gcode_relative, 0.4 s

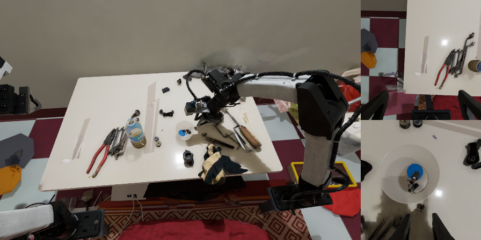R 328 -83 56, -6 54 -84, 99 13 1, 28. L 273 445 307, 45 -1 -89, 0 -100 1, 94. Camera -77 43 691, 55 -7 -83, -12 -99 0

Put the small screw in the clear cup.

T1 G91 G1 X-0.6 Y-0.4 Z-11.8 A-0.2 B0.3 C0.0 S28.5
